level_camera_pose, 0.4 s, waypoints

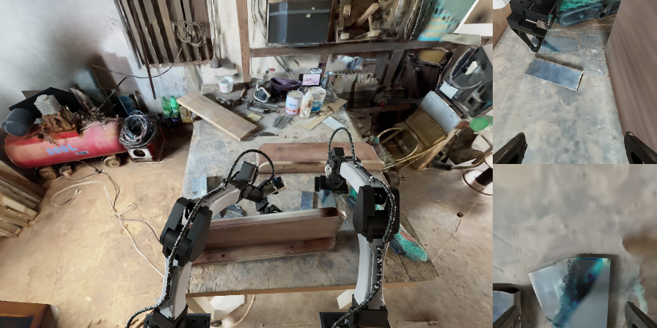R 344 840 578, 2 98 19, 99 1 -13, 92. L 107 764 478, 82 58 4, 8 -4 -100, 92. Camera 872, -2 75 67, 100 2 0
R586710395502598519599501487092 L527691370582558504508496400092

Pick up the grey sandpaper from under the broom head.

R585708397502597524599500489093 L527691372582557507509498400093
